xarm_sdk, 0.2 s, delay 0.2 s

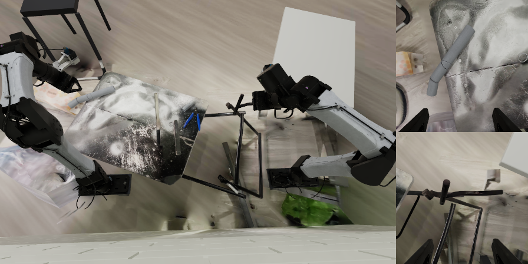R 258 -246 219, 50 3 -86, 8 -100 2, 68. L 374 508 193, 27 -14 -95, -55 -84 -3, 74. Camera -142 20 873, 39 -2 -92, -4 -100 1
right.set_servo_cartesian([258.0, -245.8, 218.8, 178.9, -30.1, 5.4])
right.set_gripper_position(612)
left.set_servo_cartesian([374.1, 508.5, 192.7, -178.2, -17.4, -33.6])
left.set_gripper_position(662)

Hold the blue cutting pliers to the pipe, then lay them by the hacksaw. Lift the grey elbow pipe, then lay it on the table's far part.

right.set_servo_cartesian([264.1, -195.5, 194.9, 179.4, -34.1, 3.2])
right.set_gripper_position(544)
left.set_servo_cartesian([401.0, 520.0, 164.1, -178.2, -17.1, -44.7])
left.set_gripper_position(579)
